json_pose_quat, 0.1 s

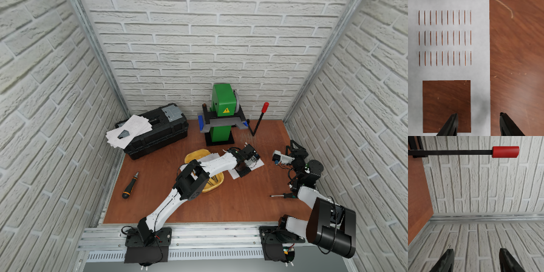R 365 -383 227, 100 2 0, 0 0 100, 45. L 321 -177 34, 19 -38 -91, -90 -43 -1, 43. Camera -105 83 900, 62 -3 -79, -2 -100 3
{"right": {"position": [0.365, -0.383, 0.227], "rotation": [0.496, 0.493, 0.506, 0.505], "gripper": 0.045}, "left": {"position": [0.321, -0.177, 0.034], "rotation": [0.113, 0.826, -0.521, 0.185], "gripper": 0.043}}

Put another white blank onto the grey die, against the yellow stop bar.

{"right": {"position": [0.365, -0.383, 0.226], "gripper": 0.046}, "left": {"position": [0.320, -0.177, 0.025], "rotation": [0.113, 0.826, -0.520, 0.185]}}
